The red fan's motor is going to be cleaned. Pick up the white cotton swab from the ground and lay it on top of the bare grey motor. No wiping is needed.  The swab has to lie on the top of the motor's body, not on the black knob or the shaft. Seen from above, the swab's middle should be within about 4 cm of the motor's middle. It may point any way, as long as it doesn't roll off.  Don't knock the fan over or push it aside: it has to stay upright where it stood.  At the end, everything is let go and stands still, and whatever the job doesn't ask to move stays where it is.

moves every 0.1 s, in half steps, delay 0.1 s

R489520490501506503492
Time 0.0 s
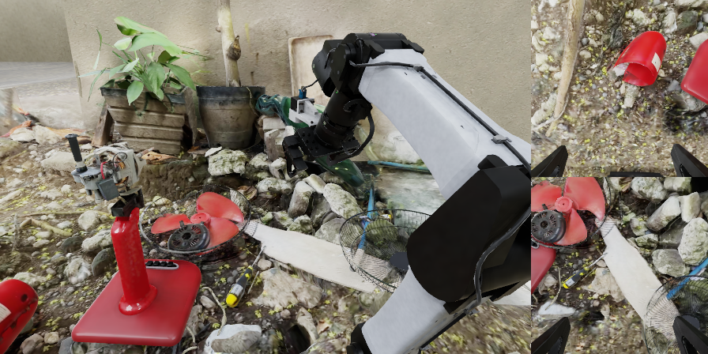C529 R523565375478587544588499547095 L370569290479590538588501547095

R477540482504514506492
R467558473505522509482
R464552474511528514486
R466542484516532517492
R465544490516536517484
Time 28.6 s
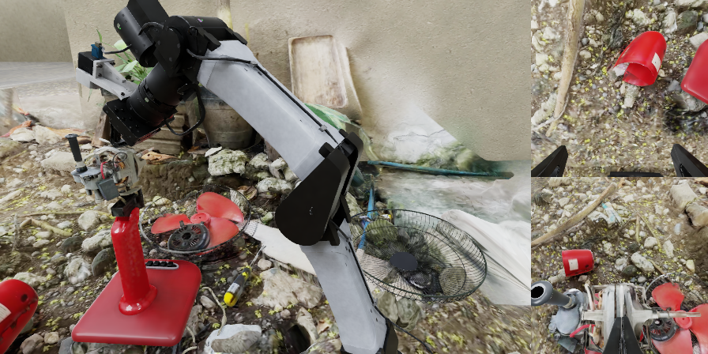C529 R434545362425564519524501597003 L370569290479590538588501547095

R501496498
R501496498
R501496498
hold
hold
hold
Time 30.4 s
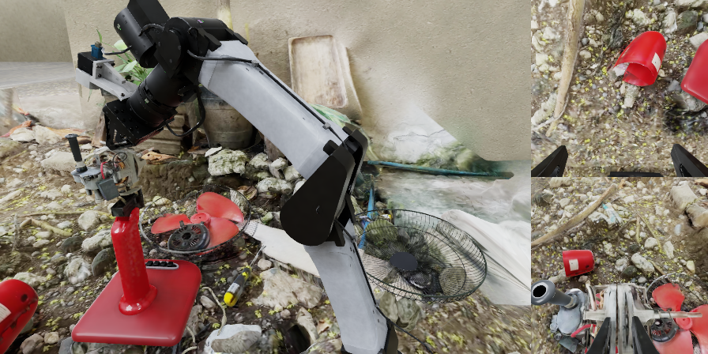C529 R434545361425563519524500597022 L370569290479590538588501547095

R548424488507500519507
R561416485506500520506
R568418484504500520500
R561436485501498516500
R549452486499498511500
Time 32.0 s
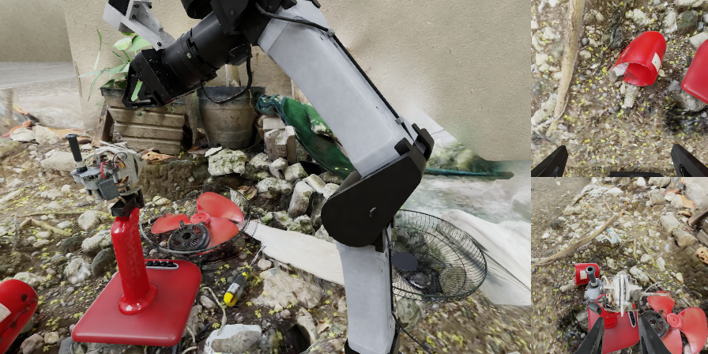C529 R449525356416550521524500597033 L370569290479590538588501547095

hold
hold
hold
hold
hold
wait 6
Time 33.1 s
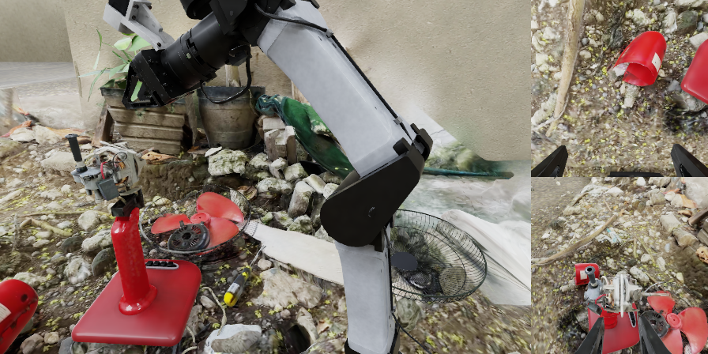C529 R449525357416550521524500597033 L370569290479590538588501547095

done
